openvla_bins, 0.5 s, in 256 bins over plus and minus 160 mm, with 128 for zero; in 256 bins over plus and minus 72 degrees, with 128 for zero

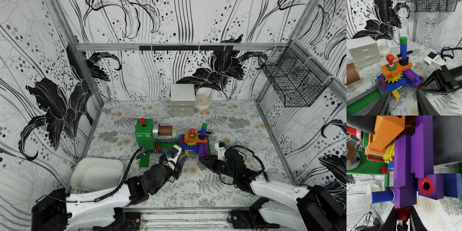R 147 224 840, -70 -10 71, 56 55 62, 20. L 35 171 726, 62 -48 62, 78 48 -41, 35. Camera 884, 0 -64 -77

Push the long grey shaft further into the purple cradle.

132 130 126 128 128 125 12 128 128 128 128 128 128 93
